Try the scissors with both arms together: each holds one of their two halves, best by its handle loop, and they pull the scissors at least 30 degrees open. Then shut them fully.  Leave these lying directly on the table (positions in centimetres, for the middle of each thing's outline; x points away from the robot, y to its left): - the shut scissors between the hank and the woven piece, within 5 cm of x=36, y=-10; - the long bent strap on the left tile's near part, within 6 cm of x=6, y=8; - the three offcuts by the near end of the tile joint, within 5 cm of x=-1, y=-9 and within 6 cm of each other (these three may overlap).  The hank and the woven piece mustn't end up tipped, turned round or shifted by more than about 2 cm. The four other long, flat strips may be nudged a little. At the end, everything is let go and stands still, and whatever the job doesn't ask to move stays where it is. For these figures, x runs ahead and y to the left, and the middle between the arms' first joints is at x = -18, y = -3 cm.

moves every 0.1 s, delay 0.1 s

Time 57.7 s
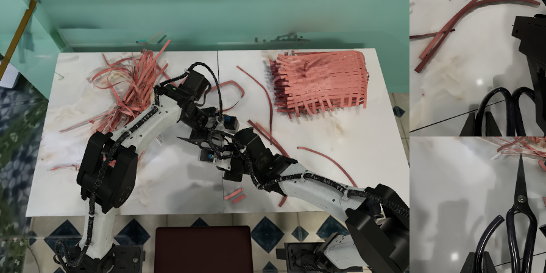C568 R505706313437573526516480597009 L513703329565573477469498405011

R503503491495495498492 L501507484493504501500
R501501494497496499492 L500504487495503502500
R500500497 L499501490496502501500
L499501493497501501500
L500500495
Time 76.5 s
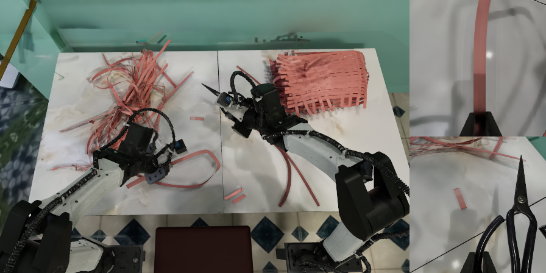C568 R516700353443568547549482585008 L472713312546587519540499408010

R492518536500503502492 L497521498
R491523540500503502492 L497522498
R493517532500503502492 L496521497
R495516525501503503492 L496520497
R495514520502503504492 L496519496
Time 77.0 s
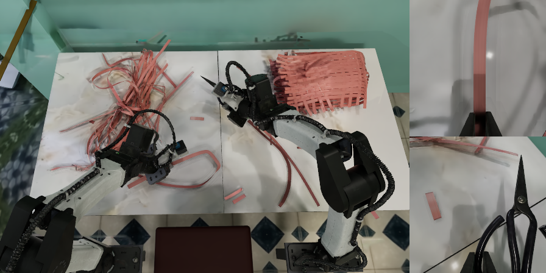C568 R515708362445569547551483584008 L472714312546587520540499408010

R494517520503503504492 L496519496
R495515517502503504492 L496519496
R497513515500508503492 L496518496
R499510514500512503492 L496518496
R500512513499515502492 L496517496
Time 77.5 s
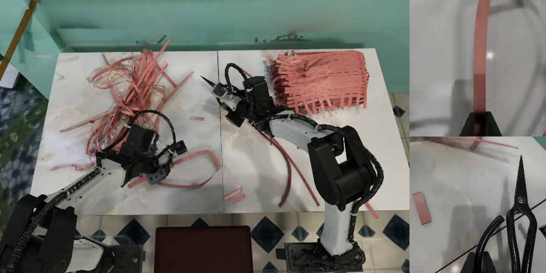C568 R514712365445567550555484582008 L472715313546586520540500408010

R501515510498513501492 L496517495
R502519506494514500492 L496514496
R501522503490516500492 L497507499
R500521502489515500492 L498502502
R502521501486514501492
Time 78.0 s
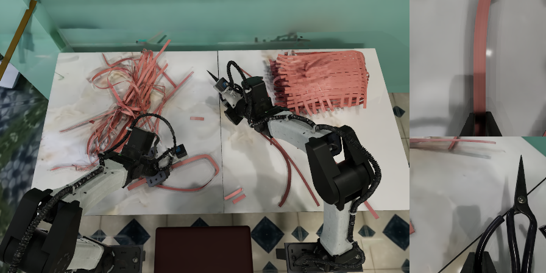C568 R516714367452569554567489573008 L471719312545587518538499408010

R503518502483514501492
R502514503487511501492 L499501498
R502513503490508500492 L500501498
R502514501493505499492
R502514501495504498492
